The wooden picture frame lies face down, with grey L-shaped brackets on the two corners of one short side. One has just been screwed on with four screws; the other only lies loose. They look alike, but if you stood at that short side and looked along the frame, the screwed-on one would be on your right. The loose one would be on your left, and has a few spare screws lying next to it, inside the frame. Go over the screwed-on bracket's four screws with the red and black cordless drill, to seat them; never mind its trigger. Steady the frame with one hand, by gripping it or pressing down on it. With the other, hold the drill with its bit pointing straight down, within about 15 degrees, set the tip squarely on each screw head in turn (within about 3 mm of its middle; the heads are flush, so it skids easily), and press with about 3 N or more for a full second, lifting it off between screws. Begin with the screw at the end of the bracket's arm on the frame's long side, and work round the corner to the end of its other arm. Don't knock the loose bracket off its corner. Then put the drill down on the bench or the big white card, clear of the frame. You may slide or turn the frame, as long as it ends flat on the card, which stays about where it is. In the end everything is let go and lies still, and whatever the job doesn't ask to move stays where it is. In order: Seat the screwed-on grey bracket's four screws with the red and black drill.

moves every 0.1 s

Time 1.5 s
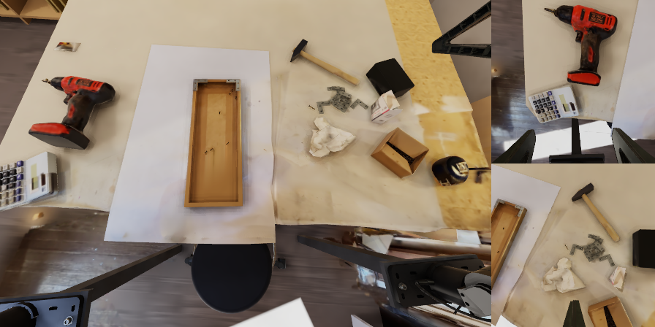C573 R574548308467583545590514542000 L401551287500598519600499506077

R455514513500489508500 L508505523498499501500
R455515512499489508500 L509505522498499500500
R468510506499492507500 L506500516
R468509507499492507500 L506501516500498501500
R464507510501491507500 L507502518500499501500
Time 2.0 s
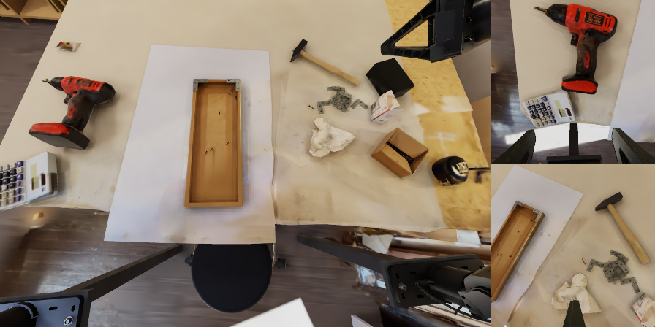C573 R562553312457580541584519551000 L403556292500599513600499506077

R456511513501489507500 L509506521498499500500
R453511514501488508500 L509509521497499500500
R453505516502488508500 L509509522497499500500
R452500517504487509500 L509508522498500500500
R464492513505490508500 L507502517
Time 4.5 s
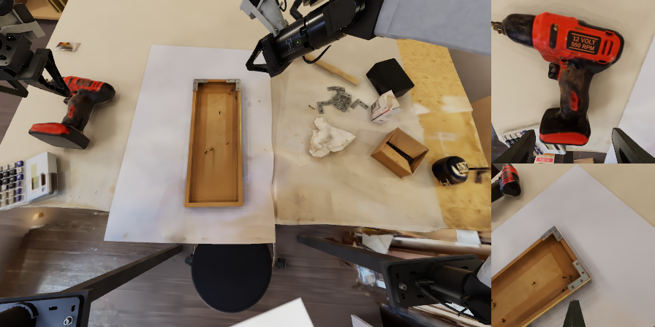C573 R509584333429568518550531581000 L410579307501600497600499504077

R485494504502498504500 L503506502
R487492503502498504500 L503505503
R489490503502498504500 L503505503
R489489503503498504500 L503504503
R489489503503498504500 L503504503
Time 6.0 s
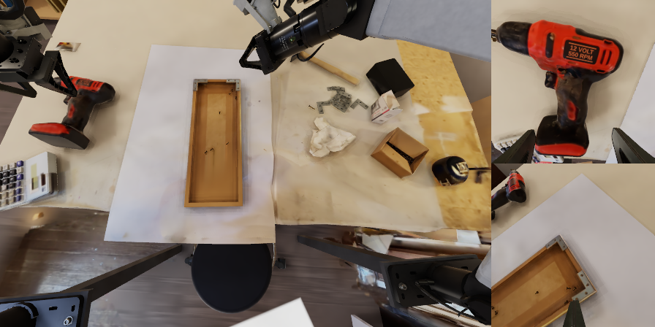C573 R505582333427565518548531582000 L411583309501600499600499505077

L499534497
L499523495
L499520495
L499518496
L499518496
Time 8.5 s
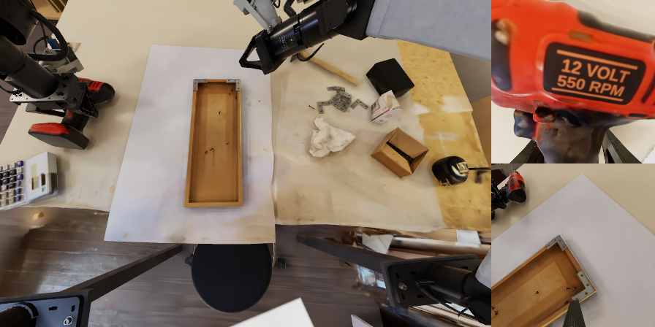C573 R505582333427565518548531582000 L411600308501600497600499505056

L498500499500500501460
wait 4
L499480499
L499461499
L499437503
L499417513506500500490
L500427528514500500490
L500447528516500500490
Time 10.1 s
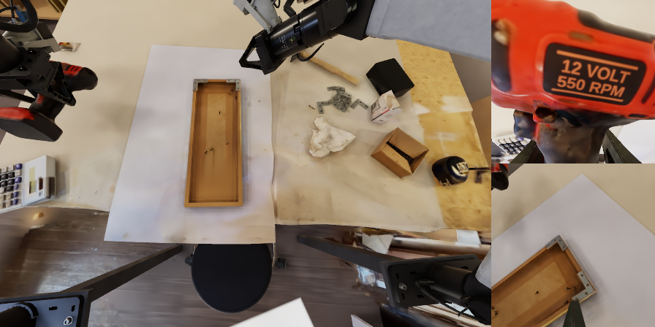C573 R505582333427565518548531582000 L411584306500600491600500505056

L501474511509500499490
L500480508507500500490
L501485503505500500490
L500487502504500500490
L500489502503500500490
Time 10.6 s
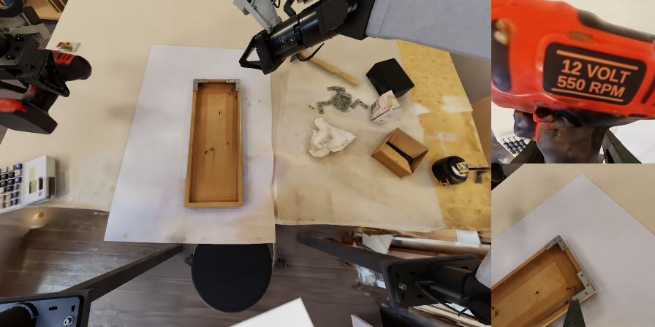C573 R505582334427565518548531582000 L411580308500600496600500505056

L500493502
L500498500
hold
hold
L500502499
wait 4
L503495508504498499490
L507488517507496497490
L515484527512493494490
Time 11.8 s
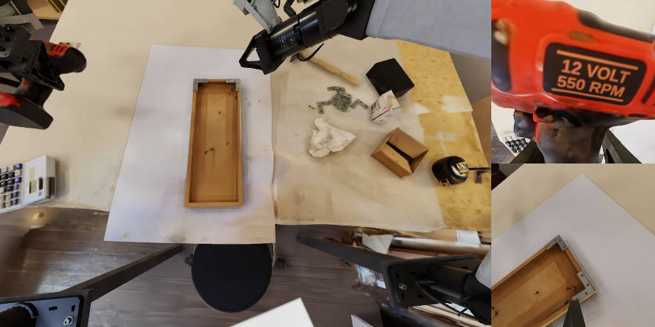C573 R505582334427565518548531582000 L411577309501600499600500505056

L524483536516489490490
L523493528512491491490
L530494525511491488490
L535493528512489485490
L528494524510491487490
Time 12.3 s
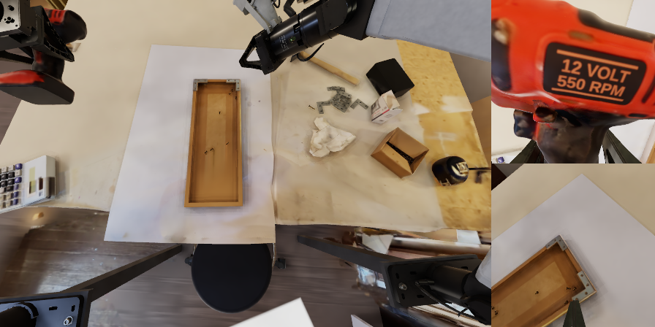C573 R505582334427565518548531582000 L418572322508598520598489517056

L532493520509491485490
L536492522511490482490
L542489527513489479490
L546488520511490476490
L549486515509492474490
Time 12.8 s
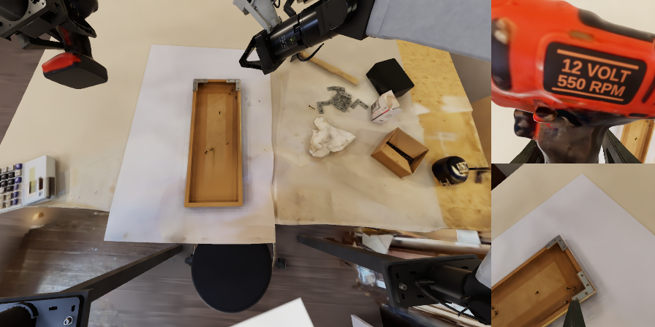C573 R505582334427565518548531582000 L429570334521590539591468526056

L550482515510493473490
L550478511509494472490
L551476508508495471490
L551473504507497469490
L552471502507499468490
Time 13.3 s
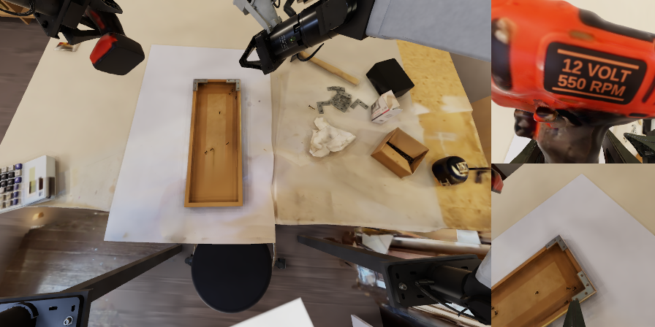C573 R505582334427565518548531582000 L445566341539574554574439529056

L552470497506501468490
L552469493505503468490
L552467487504506468490
L552465482503508468490
L551464476502510468490
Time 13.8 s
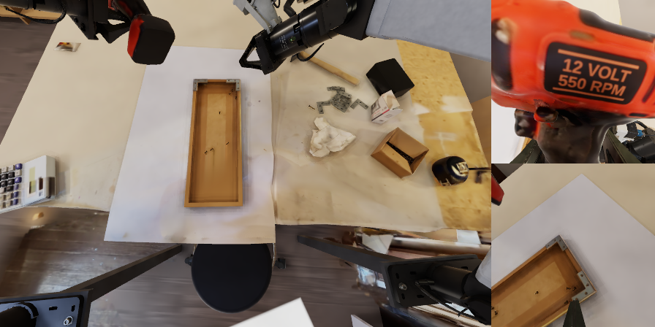C573 R505582334427565518548531582000 L461559342559552561549416525056

L550464473501512468490
L547465466500514469490
L545466462500516470490
L542470455499518471490
L540473452498520472490
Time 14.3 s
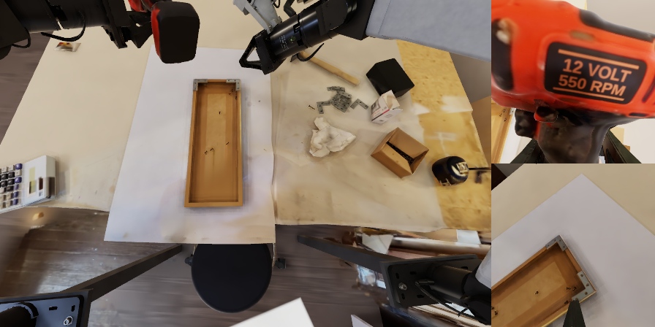C573 R505582334427565518548531582000 L476551334578526557518403519056

L530479460497517480490
L525487459497517483490
L521490459499517485490
L516490465500514488490
L514496469500513491490
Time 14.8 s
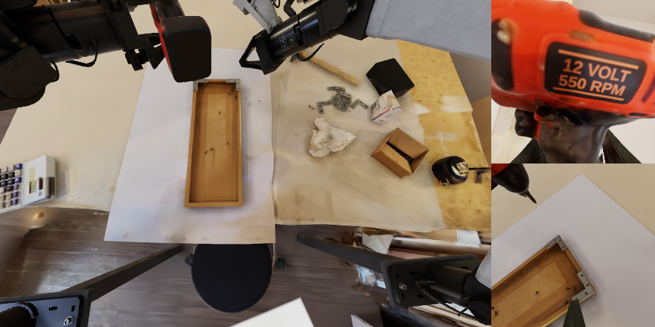C573 R505582334427565518548531582000 L483551323588513546502403523056

L512499473502511492490
L510501476503510493490
L509503480501509495490
L508507483501508497490
L507509485502507498490
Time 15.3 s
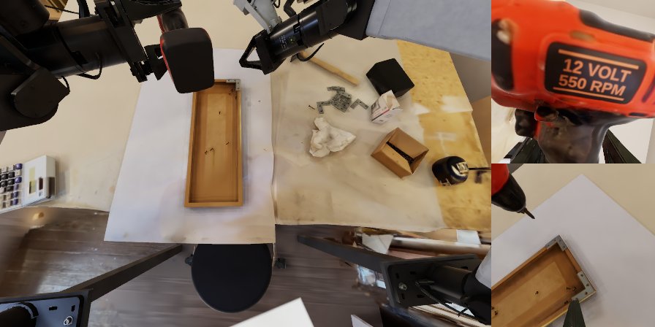C573 R505582334427565518548531582000 L485551319590507542497403522056

L506511487502507498490
L506513488501506499490
L506513489501506499490
L506516490501506499490
L506517490501506499490
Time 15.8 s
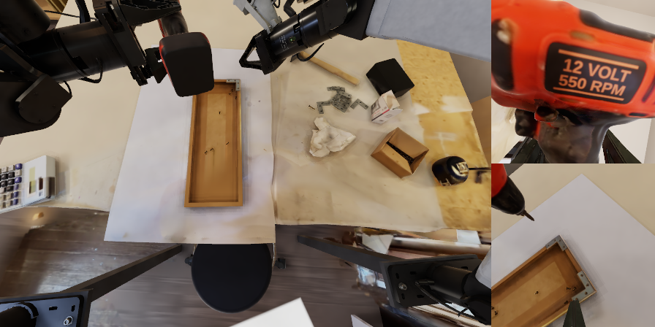C573 R505582334427565518548531582000 L485551318591505542496402520056

L506518491500506500490
L506520491499505500490
L506519492499505500490
L506519492499505500490
L506517493500505500490
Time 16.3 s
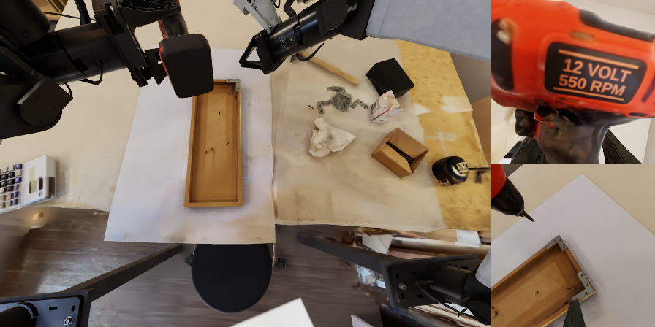C573 R505582334427565518548531582000 L485552318591504541495402520056

L506517493500505500490
L506517493499505501490
L504514494498504501490
L502506497
hold
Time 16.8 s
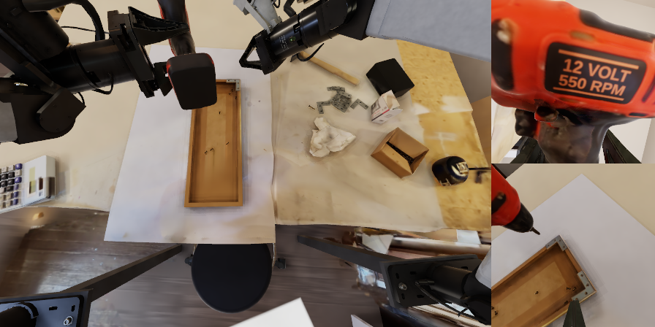C573 R505582334427565518548531582000 L486557316593506537497403523056

L499496501
L499497501
L499497501
L499497502
L499497501
L499497501
L499497501
L499498501
L500498501
R499505491 L500498501
R498510481 L500497501
R498520467 L500498501
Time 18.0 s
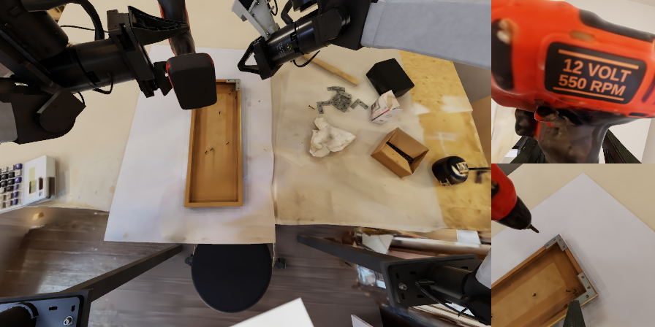C573 R504584333426564519547530583000 L486557315593505536497402522056

R499516461 L500498501
R499505465 L500498501
R501494478 L500498501
R504496488 L500498501
R505501494 L500498501
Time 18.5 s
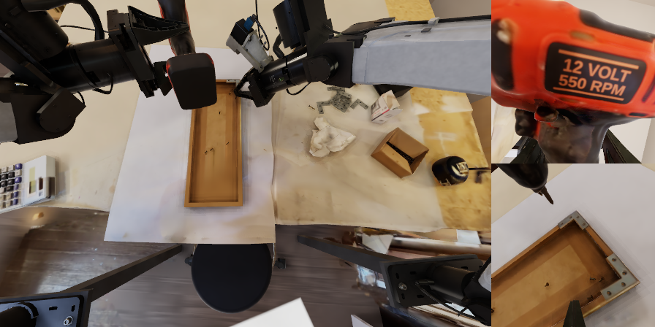C573 R502592322426565517546530583000 L486557315593505536497402522056

R506506494 L500498501
R505507493 L500498501
R504507493 L500498501
R504508492 L500498501
R504509492 L500498501
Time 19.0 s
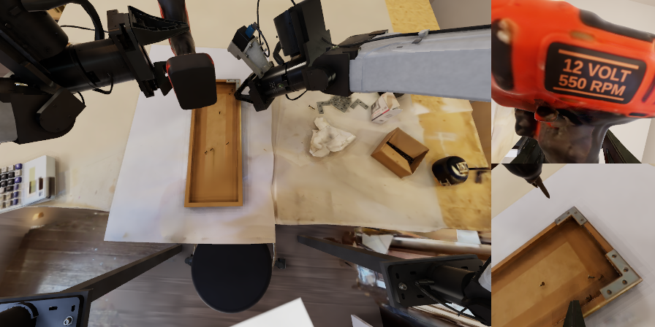C573 R502595321426564519547530583000 L486557315593505536497402522056

R504511492 L500498501
R504512492 L500498501
R505511493 L500498501
R505511493497501499500 L500498501
R505510493497501499500 L500498501
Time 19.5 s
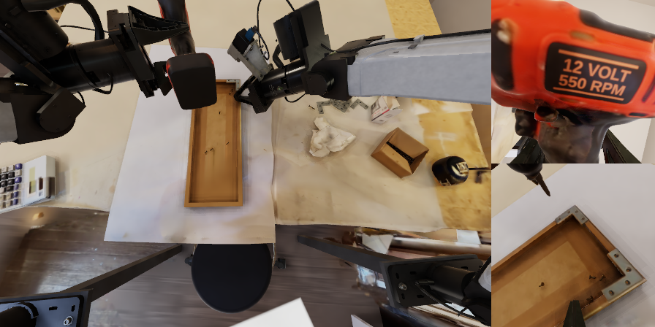C573 R502596321425563520547529584000 L486557315593505536497402522056

R505510493497501498500
R506510493496501498500 L500498501
R505510493497501498500 L500498501
R505509493497501498500 L500498500
R505509494497500498500 L500498500
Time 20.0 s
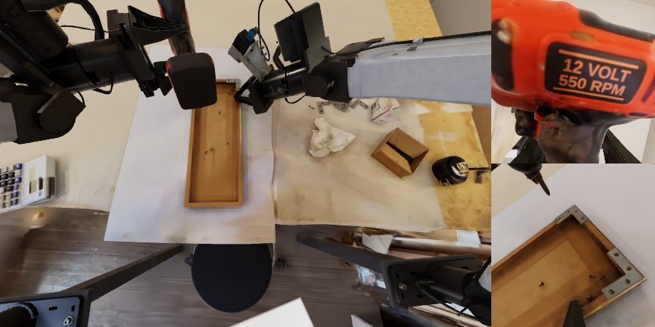C573 R502596321425563520547529583000 L486557315593505536497402522056

R505509494497500498500
R504508495497500498500
R503508495497500498500
R503508497
R502507497
R502506497
R502506498
R502506498
R502506498
R502506498
R502506498
R501506498
R501506498
R502506498
R502506498
R501506498 L501504499502500499490
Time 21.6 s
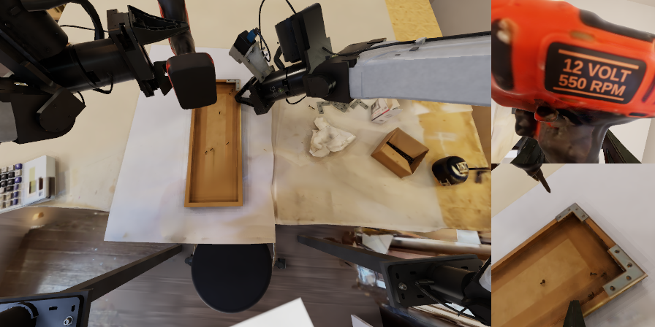C573 R502596320425563520547530583000 L486556315593505537497402521056

R502506498 L502508498503500499490
R501506498 L503513497
R502506498 L503524496498500501490
R501506498 L504530495497500501490
R502506498 L505535494496500501490
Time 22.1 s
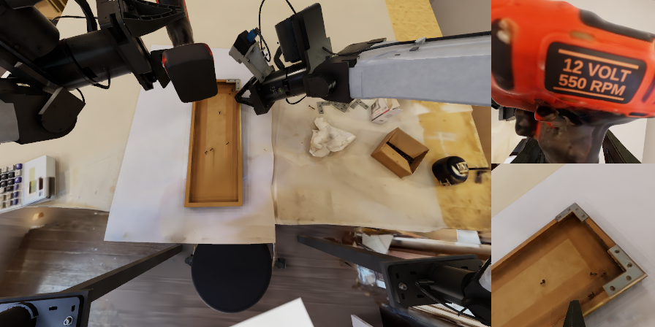C573 R502596320425563520547530583000 L487551315593497536493401510056

R502506498 L505542494494500502490
R501506498 L503544494492500503490
R501506498 L501544495490499504490
R502506498 L500542495489499504490
R502506498 L500539495490499504490
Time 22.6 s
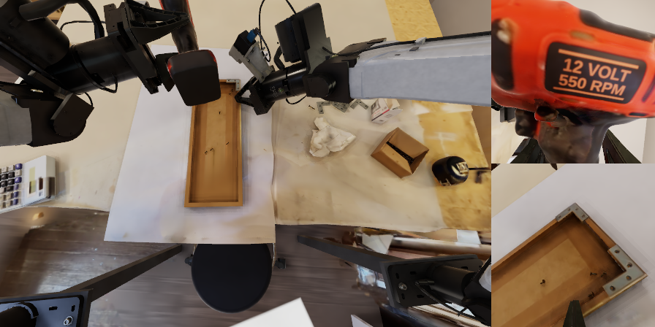C573 R502596320425563520547530583000 L488553315593496535492401509056

R501506498 L500539495490499504490
R501506498 L500539495490499504490
R502506498 L500539495490499504490
R502506498 L500539495490499504490
R502506498 L500534496491499503490
R502506498 L500523497494500502490
R501506498 L500508499
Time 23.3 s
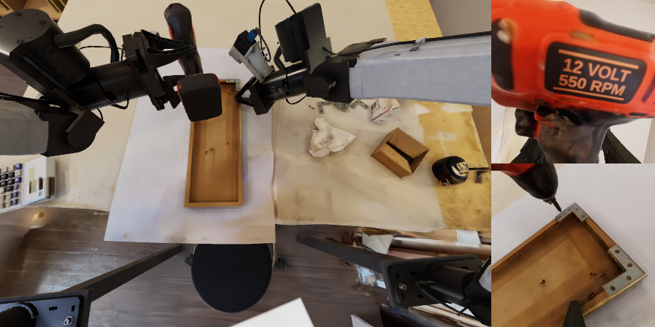C573 R502596320425563520547530583000 L488564314593503537496402518056

R501506498 L500497500
R501506498 L500494499
R501506498 L500494499
R501506498 L500494499
R501506498 L500494499
R501506498 L500494500
R502506498 L500494500
R501506498 L500495500
R501506498 L500495500
R501506498 L500495500
R501506498 L500495500
R501506498 L500496500
R501506498 L500498499
R501506498 L499500498
R501506498 L499501498500500501490
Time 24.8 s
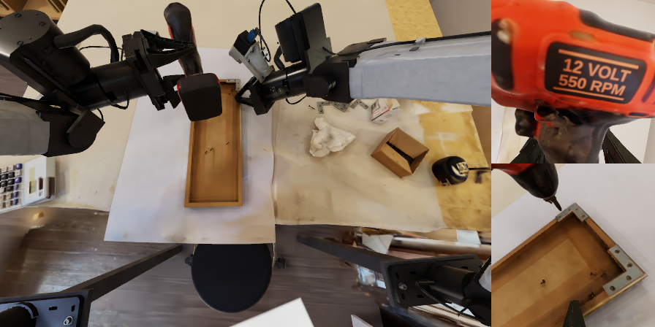C573 R502596320425563520547530583000 L488563314593502537495402517056

R501506498 L499504499
R501506498 L499504499
R501506498 L499504499498500501490
R501506498 L499505498
R501506498 L499505498498500502490
R501506498 L499508498497500502490
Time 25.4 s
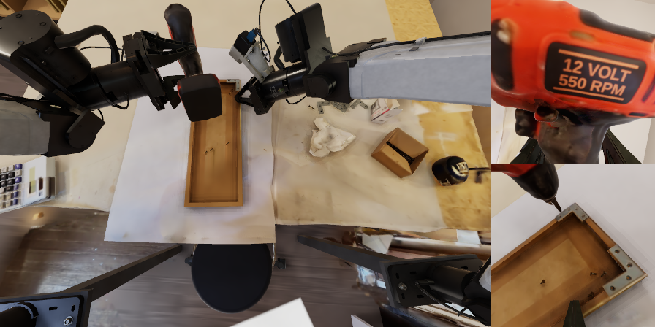C573 R502596320425563520547530583000 L488564314593502537495402518056

R502506498 L499509499496500502490
R501506498 L499509498496500502490
R501506498 L499510498496500502490
R501506498 L499510499496500502490
R501506498 L499512499495500502490
R501506498 L499512499495500502490
R501506498 L499512499495500502490
R502506498 L499512499495500502490
R501506498 L499512499495500502490
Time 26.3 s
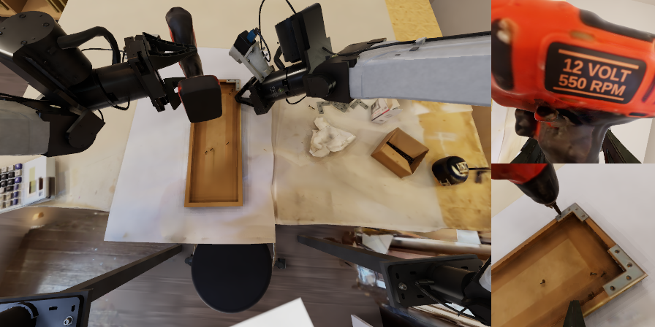C573 R502596320425563520547530583000 L488565314593504537496402520056

R501506498 L499512499495500502490
R501506498 L499511499495500501490
R501506498 L499510499496499501490
R501506498 L499510499496499501490
R501506498 L499507499497499500490
R501506498 L499503499499500500490
R501506498 L499504499
R501506498 L499504499
R502506498 L500504499
R501506498 L500504499
R501506498 L500504499
R501506498 L500504499
R501506498 L499504499
R502506498 L499503499
R502506498 L500504499
R501506498 L500503499
R501506498 L499504499
R501506498 L499503499
R501506498 L500503499
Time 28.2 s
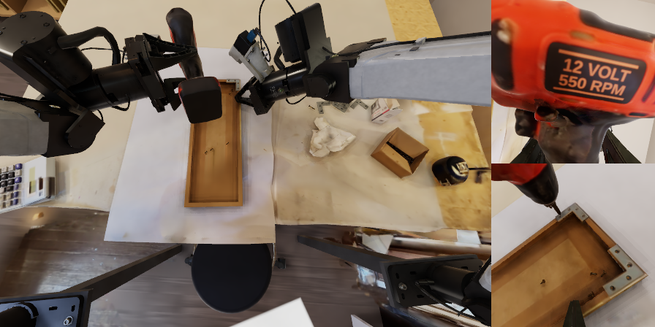C573 R502596320425563520547530583000 L488565313593504536497402519056

R501506498 L500503499
R501506498 L500503499
R501506498 L500494500502500499490
R501506498 L500485501505499499490
R501506498 L500482501506500498490
R501506498 L500478501508500498490
R502506498 L500478501508500498490
R501506498 L500479501508500498490
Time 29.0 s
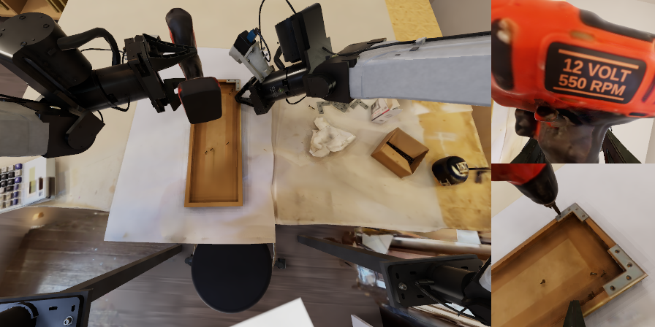C573 R502596320425563520547530583000 L488565313593504537497402519056

R501506498 L500479501508500498490
R501506498 L501479501508500498490
R501506498 L501479502508500499490
R501506498 L501479502508500499490
R501506498 L501479502508500499490
R502506498 L501479502507500498490
R501506498 L501480502507500498490
R501506498 L501481502507500499490
R501506498 L501481502506500499490
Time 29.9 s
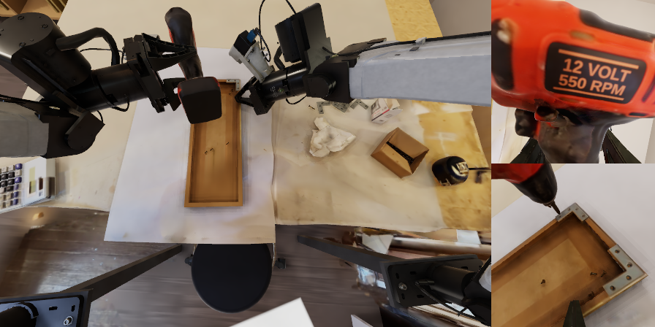C573 R502596320425563520547530583000 L488564313593503537496402518056

R501506498 L501482502506500499490
R501506498 L502486502505500499490
R501506498 L503491503503500499490
R501506498 L503495503
R501506498 L504497502
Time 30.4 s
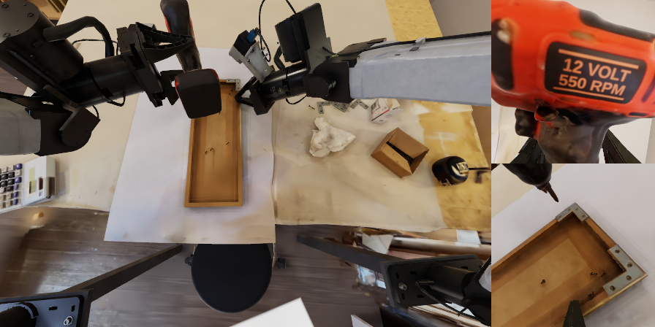C573 R502596320425563520547530583000 L488560314593501537495401514056

R501506498 L504501501499500500490
R501506498 L503505501497500500490
R501506498 L503507500496500500490
R501506498 L503509500496500500490
R501506498 L503509500496500500490
R501506498 L503509500496500500490
R501506498 L503509500496500500490
R501506498 L503509500496500500490
R501506498 L503509500496500500490
R501506498 L502509500497500501490
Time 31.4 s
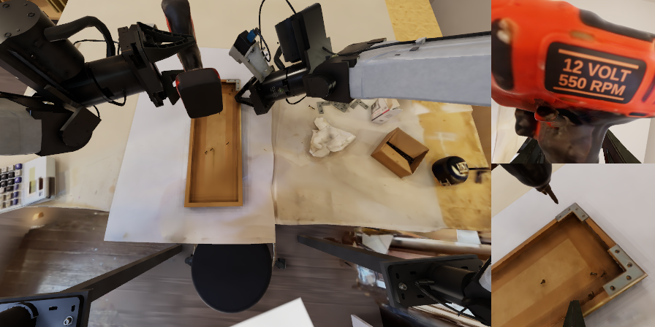C573 R502596320425563520547530583000 L488560313593501537495401515056

R501506498 L501509501
R501506498 L500508501
R501506498 L500508502
R502506498 L500507501
R501506498 L500506501
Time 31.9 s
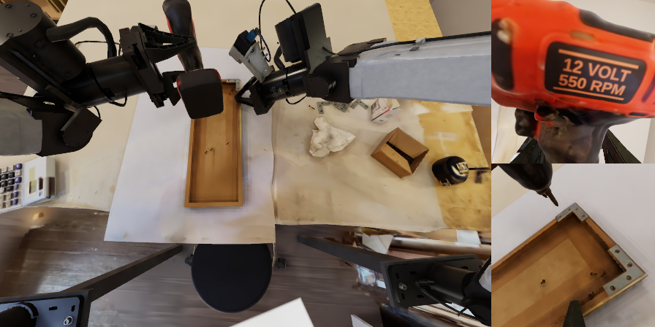C573 R502596320425563520547530583000 L488561313593502537495401516056

R501506498 L500506501
R501506498 L500505501
R501506498 L500504501
R501506498 L500503501
R501506498
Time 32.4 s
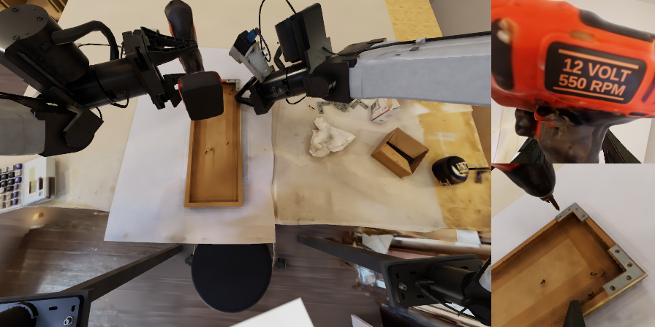C573 R502596320425563520547530583000 L488562313593503537496402518056

R501506498
R501506498
R501506498
R501506498 L500499501500500500490
R501506498 L500500501499500500490
R501506499 L500501501
R502506498 L500502500498500500490
R501506498 L500503500
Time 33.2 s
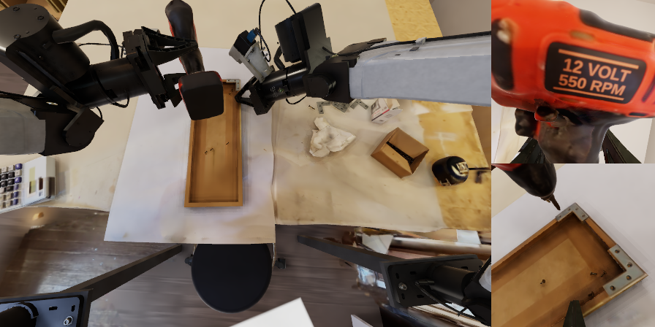C573 R502596320425563520547530583000 L489562314593503537496402518056

R501506498 L500504500497500501490
R501505499 L500504500497500501490
R501506498 L500504500
R501506498 L500504500498500500490
R501506498 L500506500497500500490
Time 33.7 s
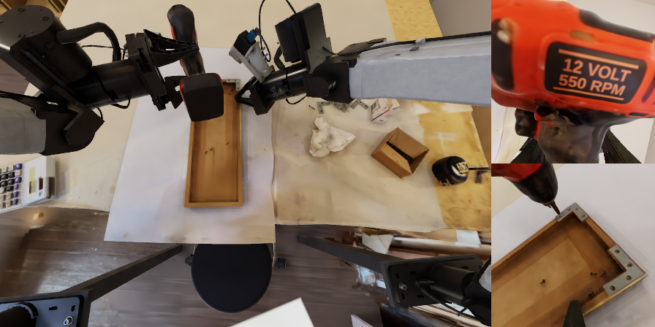C573 R502596320425563520547530583000 L489564314593505537497402521056

R501506498 L500508500496500500490
R501506498 L500509500495500501490
R501506498 L500509500495500501490
R501506498 L500511499494500501490
R501506499 L499511498495500500490
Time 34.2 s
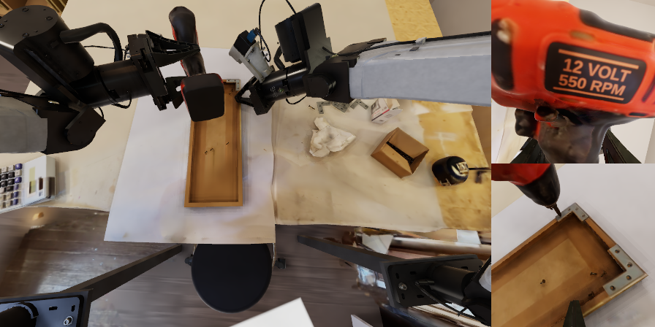C573 R502596320425563520547530583000 L489565314593506537498402522056

R501506499 L499511498495500500490
R501506498 L499511498495500500490
R501506498 L499511498495500500490
R501506498 L499511498495500500490
R501506498 L499511498495500500490
R501506498 L499511498495500500490
R501506498 L499511498495500501490
R501506498 L499507498496500501490
R501506498 L499504499498500500490
R501506498 L499503499
R501506498 L499503498
R501506498 L499503499
R501506498 L499503499
R501506499 L499503499
R501506498 L499503499
R501506498 L499503499
R501506499 L499503499
R501506498 L499503499
R501506498 L499503499
R501506498 L500503498
R501506498 L500503498
R501506498 L499503499
R501506498 L499503499
R501506498 L500503498
R501506498 L500495498502500500490
R501506499 L500487498506500499490
R501506499 L499483499508500498490
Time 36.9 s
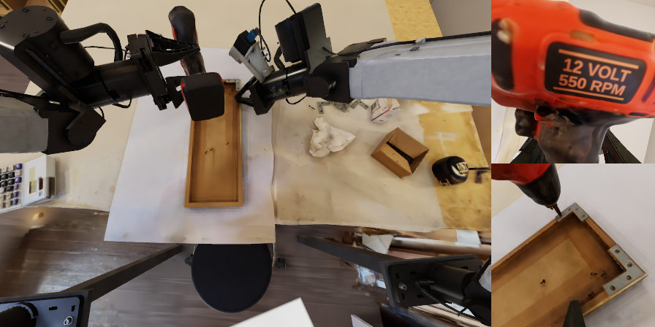C573 R502596320425563520547530583000 L489564314593505537497403522056

R501506498 L499479499509500498490
R501506498 L500480499509500499490
R501506498 L500480499509500499490
R501506498 L500480499509500499490
R501506499 L500480499509500499490
R501506499 L500480499509500499490
R501505499 L500481499509500499490
R501506498 L500481499509500499490
